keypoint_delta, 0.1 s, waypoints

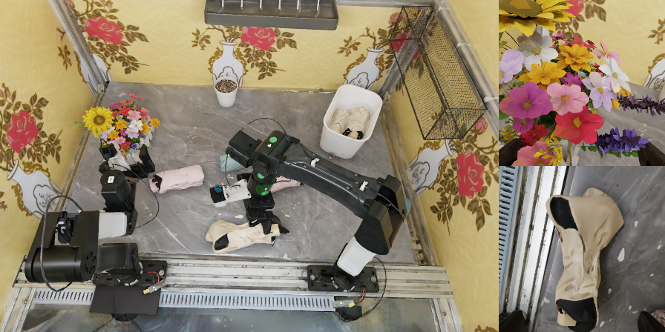R 17 750 327, -23 96 -18, -23 12 97, 87. L -344 782 521, -15 11 98, 96 -20 17, 91. Camera 927, 2 85 52, 100 -3 0

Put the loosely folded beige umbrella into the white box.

R494516506501504501488497508 L500500500
